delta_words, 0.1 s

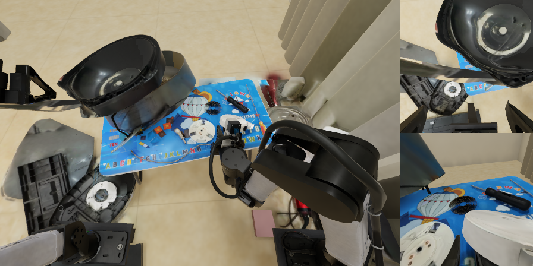R 65 510 290, -12 15 98, 99 13 10, 15. L -343 243 220, 3 90 45, 100 -1 -4, 92. Camera 542, -2 88 47, 100 2 0

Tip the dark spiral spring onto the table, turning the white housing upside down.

R right 1 up 29 near 11 tipaway 2 ccw 1 tipleft 1 open 7 L right 0
